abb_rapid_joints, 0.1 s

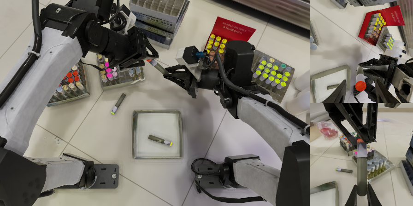R joints 6 76 28 13 -62 -30, 272 -34 158, 28 92 -26, 95 -30 -2, 14. L joints -17 85 75 -57 37 -31, 288 22 213, 13 -66 -74, 6 -74 67, 43. Camera 4 1 710, 31 1 -95, 0 -100 -1
T_ROB_R: MoveAbsJ [6.4,75.9,28.4,12.8,-62.3,-29.9], vmax, fine, tool0;
T_ROB_R: g_MoveTo 13.6;
T_ROB_L: MoveAbsJ [-16.9,85.1,74.8,-56.7,36.7,-30.9], vmax, fine, tool0;
T_ROB_L: g_MoveTo 43.4;

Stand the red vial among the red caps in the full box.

T_ROB_R: g_MoveTo 7.2;
T_ROB_L: g_MoveTo 6.4;
